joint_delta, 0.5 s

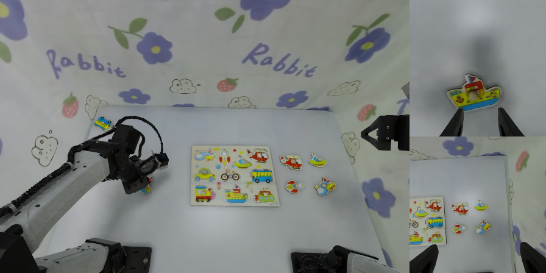R joints -13 77 98 -83 -6 -10, 277 -356 303, 47 -1 -88, -2 -100 0, 94. L joints -8 82 47 -53 4 51, 226 264 46, 3 -8 -100, -86 -50 1, 40. Camera 56 50 678, 48 1 -88, 3 -100 0

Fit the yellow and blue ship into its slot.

R500500500500500500499 L513534484550503512501
